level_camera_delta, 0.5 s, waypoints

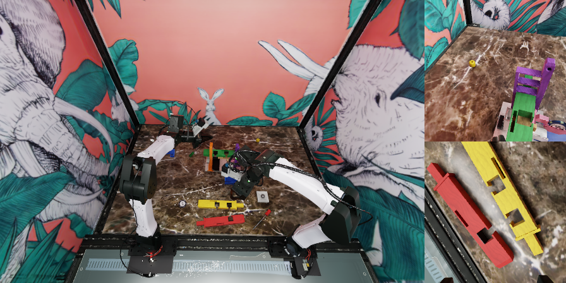R 112 707 305, -36 93 -10, 53 29 80, 59. L -4 653 572, 93 31 22, 23 0 -97, 0. Camera 874, 1 77 64, 100 -1 0

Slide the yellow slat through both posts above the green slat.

R492541504526458492501 L500500500
